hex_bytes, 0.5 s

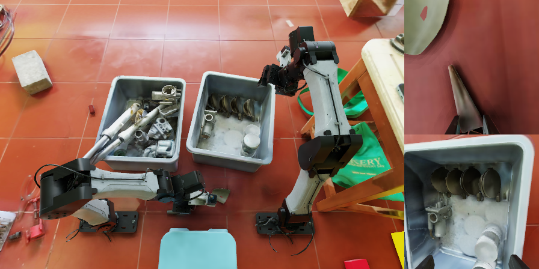R 233 643 526, -29 91 31, 93 34 -15, 71. L -27 887 187, 34 94 -3, -14 2 -99, 23. Camera 903, 1 88 47, 100 -1 0

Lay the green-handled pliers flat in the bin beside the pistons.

8008008008008008003D18BD7F25BA8177E273EFFF
